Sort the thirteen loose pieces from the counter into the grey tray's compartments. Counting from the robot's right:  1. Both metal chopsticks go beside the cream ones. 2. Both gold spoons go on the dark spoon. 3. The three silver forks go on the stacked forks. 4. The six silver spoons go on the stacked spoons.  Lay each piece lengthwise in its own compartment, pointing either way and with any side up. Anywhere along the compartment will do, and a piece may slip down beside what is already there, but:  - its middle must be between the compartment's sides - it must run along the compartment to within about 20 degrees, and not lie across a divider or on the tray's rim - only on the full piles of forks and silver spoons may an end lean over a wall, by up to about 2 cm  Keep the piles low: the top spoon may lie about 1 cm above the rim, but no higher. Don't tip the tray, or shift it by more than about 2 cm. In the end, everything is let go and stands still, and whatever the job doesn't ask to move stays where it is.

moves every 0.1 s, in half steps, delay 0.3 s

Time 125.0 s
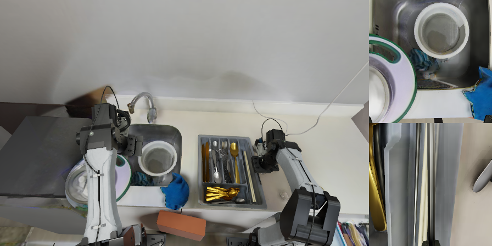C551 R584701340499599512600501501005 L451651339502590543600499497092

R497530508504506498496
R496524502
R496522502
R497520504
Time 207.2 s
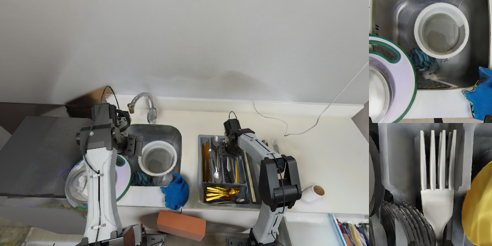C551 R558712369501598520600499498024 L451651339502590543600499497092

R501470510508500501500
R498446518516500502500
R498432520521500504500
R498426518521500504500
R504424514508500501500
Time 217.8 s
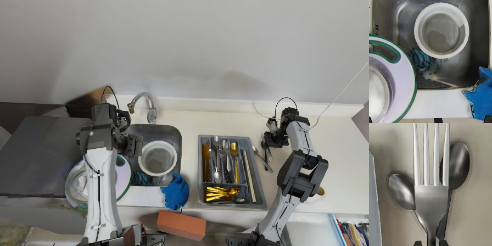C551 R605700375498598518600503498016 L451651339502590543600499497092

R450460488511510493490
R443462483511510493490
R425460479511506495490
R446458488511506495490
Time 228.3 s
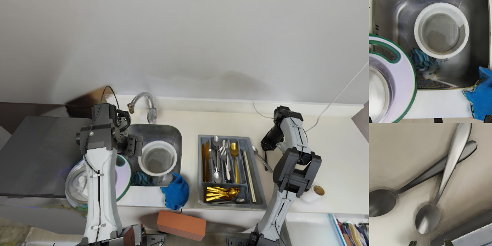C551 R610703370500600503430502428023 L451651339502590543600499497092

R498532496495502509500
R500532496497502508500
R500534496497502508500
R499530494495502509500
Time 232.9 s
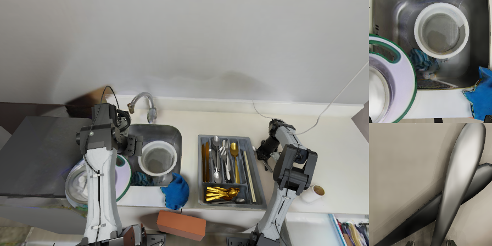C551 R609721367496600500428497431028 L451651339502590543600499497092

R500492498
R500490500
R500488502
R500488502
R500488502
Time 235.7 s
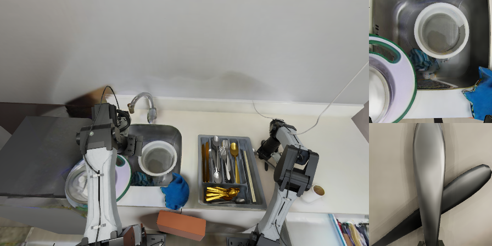C551 R610720366496600502427499431010 L451651339502590543600499497092

R506450515504494498491
R499436510498490500491
R504430514500476498491
R506436517503460496491
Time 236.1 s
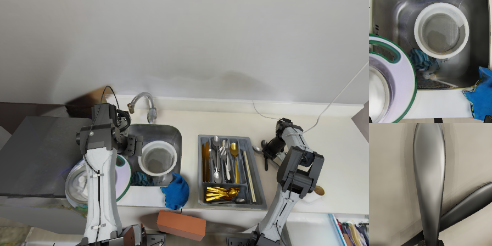C551 R615717366497600505426501432010 L451651339502590543600499497092

R502442516503450496491
R496444515503444496491
R482440514507440495491
R468438516509438493491
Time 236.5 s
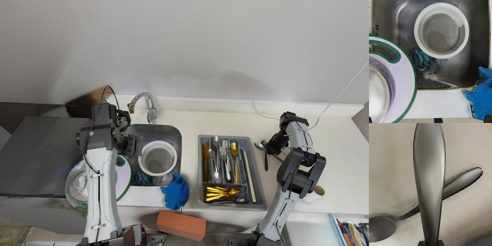C551 R615704366497600503436500423010 L451651339502590543600499497092

R449454510505438495491
R440466505503438496491
R440478503501440496491
R439488499500440496491
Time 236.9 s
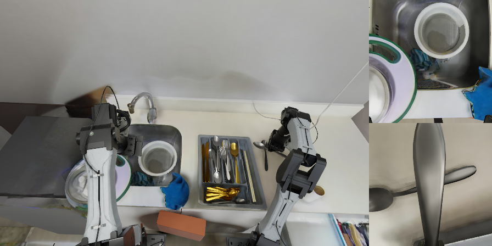C551 R611697367497600503459501409010 L451651339502590543600499497092

R441498495498442496491
R441500493498442496491
R440500491498442496491
R440500491500442496491
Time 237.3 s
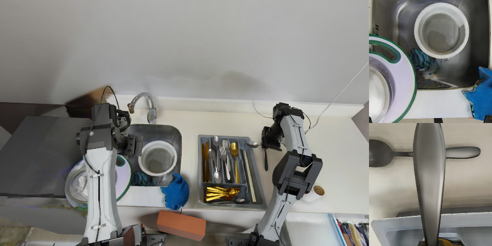C551 R601694369497600504487503401010 L451651339502590543600499497092

R443500493501442494491
R443500493501440494491
R442498491501440494491
R444498489501442494491
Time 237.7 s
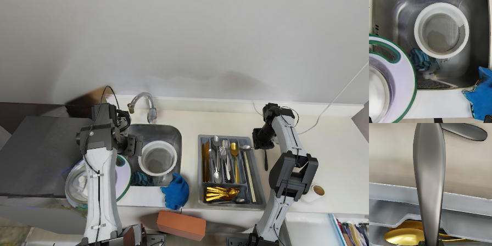C551 R591694367496600502515503401010 L451651339502590543600499497092

R446500488501442494491
R448500488501442494491
R448500486501442494491
R448500484501442492491
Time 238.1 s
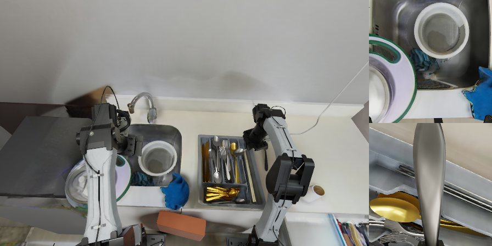C551 R580693366496600502542504409010 L451651339502590543600499497092

R447500482501442492491
R449500482501442492491
R451502480501442492491
R451502480503442494491
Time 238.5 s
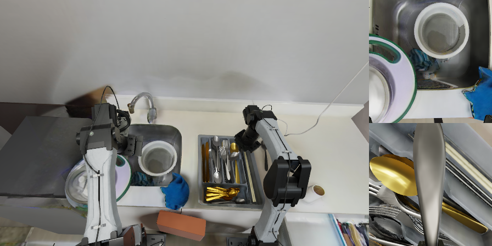C551 R570693363496600502565504424010 L451651339502590543600499497092

R453502478503442494491
R453500476501442494491
R453500476501442492491
R452502474501442492491
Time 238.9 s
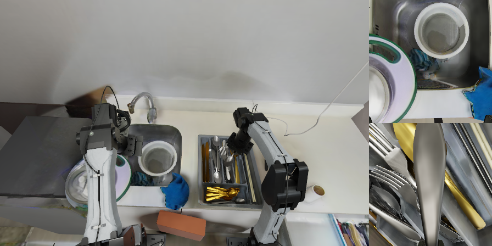C551 R561693359497600502584504445010 L451651339502590543600499497092

R454504471503442492491
R454504471503442494491
R452512472503446494491
R450522472501448494491
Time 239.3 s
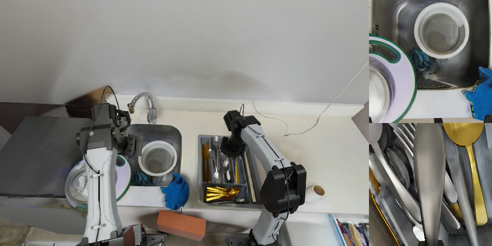C551 R552692354497600502596503471010 L451651339502590543600499497092

R466542486499464492491
R484550500497478492491
R497552508497490492491
R500544504495492493491
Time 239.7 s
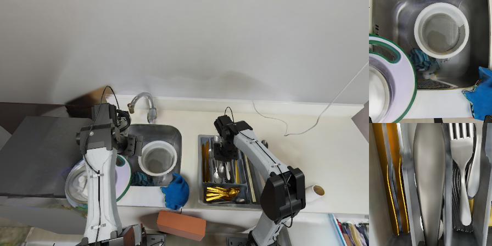C551 R543695349497600503600503496010 L451651339502590543600499497092

R500548502491494493491
R500550504491494493491
R499550504491496493491
R500548502491496493491
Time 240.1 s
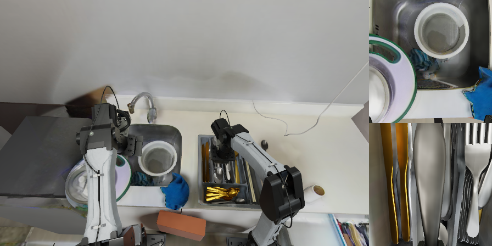C551 R542698350497600505600503498010 L451651339502590543600499497092

R500546502491496493491
R500546502491496493491
R500546502491496493491
R500542500493496493491
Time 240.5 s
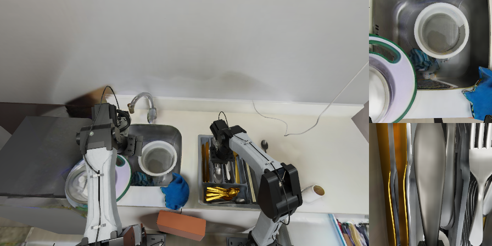C551 R542701351498600504600503499010 L451651339502590543600499497092

R502538500493496493491
R502534498493496493491
R502532498493496493491
R502530498493496493491
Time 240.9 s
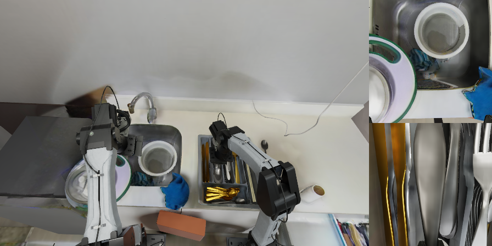C551 R542704351498600504600502499010 L451651339502590543600499497092

R502530498493496493491
R502530498493496493491
R502530498493496493491
R502530498493496495491
R502530498493496495491
R502524498493496495491
R500518500495496495491
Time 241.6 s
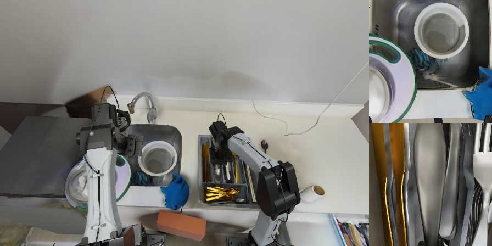C551 R542704352498600504600502499010 L451651339502590543600499497092

R500516500496496497491
R500514500496498497491
R500514500
R500514500
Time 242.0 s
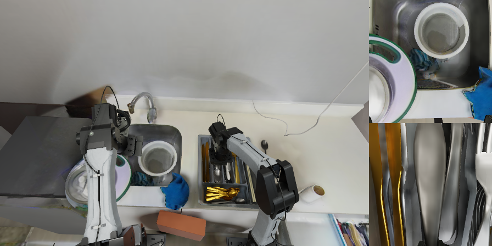C551 R542706351499600502600501499010 L451651339502590543600499497092

R500514500
R500514500
R500514500
R498510500
R498504502
hold
R498498502
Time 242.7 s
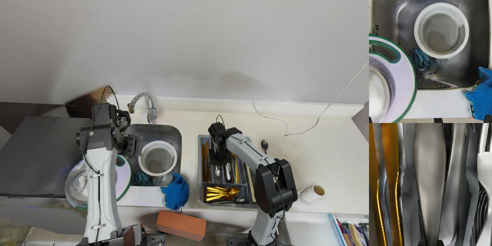C551 R542708351500600500600500499010 L451651339502590543600499497092

R498498502
R498498502
R498498502
R498498502
R498498502502498500514
R498498502502498500508
hold
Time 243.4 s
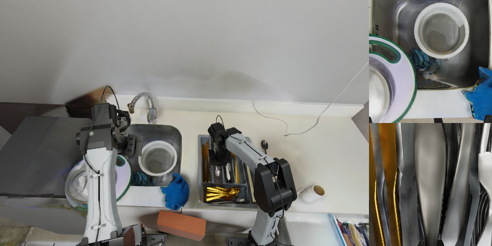C551 R542708351500600500600500500010 L451651339502590543600499497092

R498498502
hold
hold
hold
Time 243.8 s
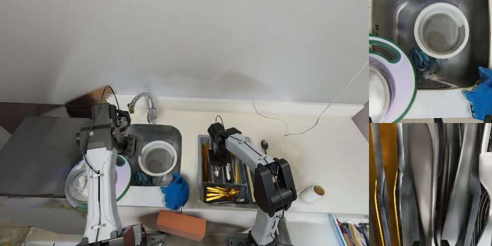C551 R542708351500600500600500500018 L451651339502590543600499497092

R497476510508500503500
R494456517515500504500
R494440517519500508500
R494424517523500509500
R500414516515504506500
R506412515502506502500
R519440524496522500500
R530474535496538502500
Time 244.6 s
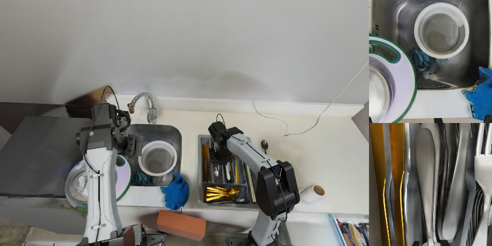C551 R542702352499600506600501501018 L451651339502590543600499497092

R544502533492550503500
R550502530493556505500
R548494532497558506500
R546490531499560508500
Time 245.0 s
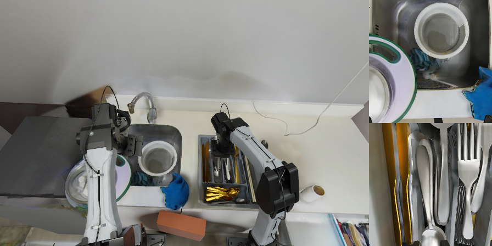C551 R544694356499600504600501493018 L451651339502590543600499497092

R548494526499560508500
R548496526499560508500
R547496524497560508500
R545496525497560510500
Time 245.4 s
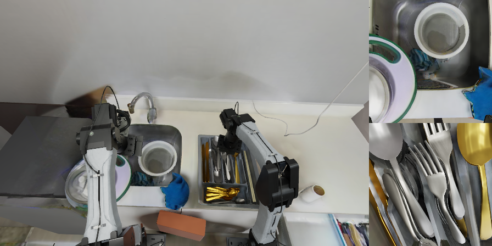C551 R554695361500600503593502463018 L451651339502590543600499497092

R545496523497560510500
R547496520497560510500
R547496520497560510500
R549496520497560510500
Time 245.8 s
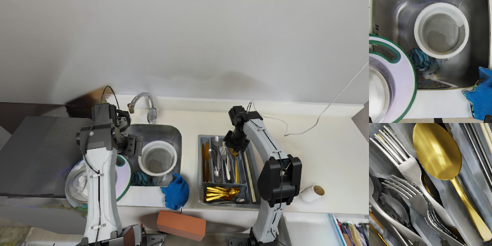C551 R563695366499600503579503439018 L451651339502590543600499497092

R549496518499560510500
R548496516499560510500
R548496514499560510500
R550496514497560510500
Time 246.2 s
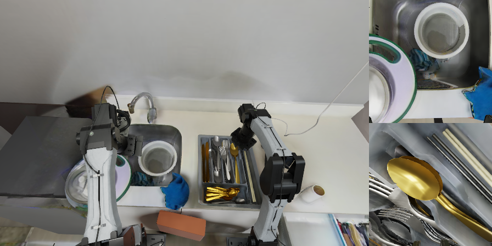C551 R572695369498600503559504419018 L451651339502590543600499497092

R550498512497560510500
R552498514497560510500
R552496512499560510500
R552496510499562510500
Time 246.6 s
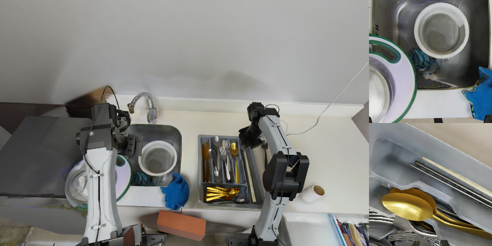C551 R581695371496600504535505406018 L451651339502590543600499497092

R551496508499562510500
R551498508499560510500
R551500506497560510500
R553498504497560510500
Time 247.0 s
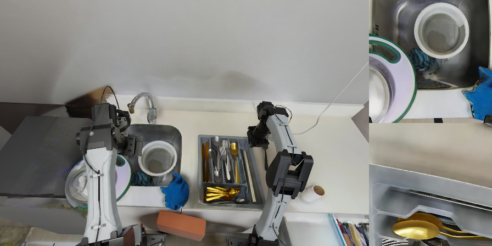C551 R590694372495600506507506400018 L451651339502590543600499497092

R553498502499560510500
R553498502499562510500
R553500502499562510500
R553504502499560510500
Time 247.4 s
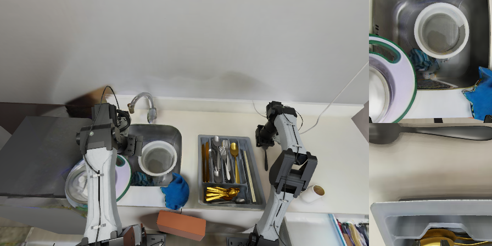C551 R598695372495600506483505402018 L451651339502590543600499497092

R552510500499560510500
R551514502499560510500
R546528498495562511500
R538540495493558511500
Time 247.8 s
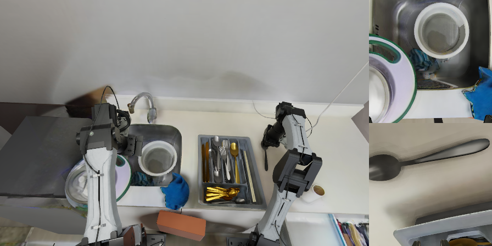C551 R609695372495600508453505412018 L451651339502590543600499497092

R526534497495546511500
R516534498497534508500
R510538497497526508500
R505544495495520509500
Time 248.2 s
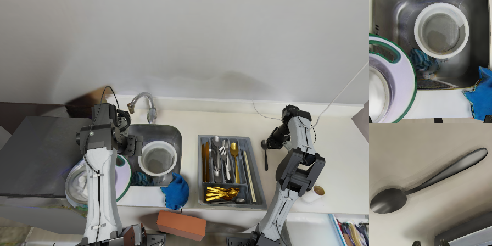C551 R615699371495600507434502425018 L451651339502590543600499497092

R505544491495518509500
R505536489495514509500
R504532487495512509500
R505532491495510507500
